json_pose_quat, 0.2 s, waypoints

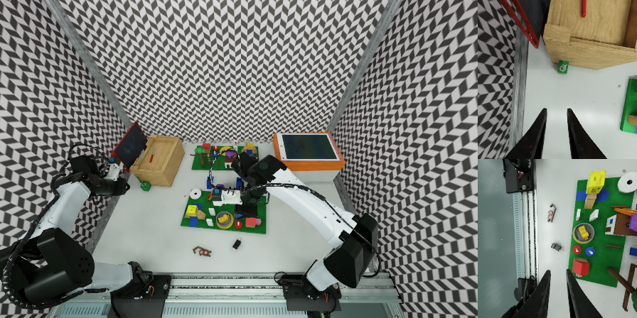R 188 -42 207, -19 40 -90, 98 0 -21, 21. L 332 438 154, 47 4 -88, 6 -100 -2, 28. Camera -47 -54 795, 64 1 -77, 0 -100 -1
{"right": {"position": [0.188, -0.042, 0.207], "rotation": [0.217, -0.703, -0.674, -0.070], "gripper": 0.021}, "left": {"position": [0.332, 0.438, 0.154], "rotation": [0.016, -0.969, -0.025, -0.244], "gripper": 0.028}}

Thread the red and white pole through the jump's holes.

{"left": {"position": [0.331, 0.414, 0.179], "rotation": [-0.002, -0.979, -0.033, -0.201]}}
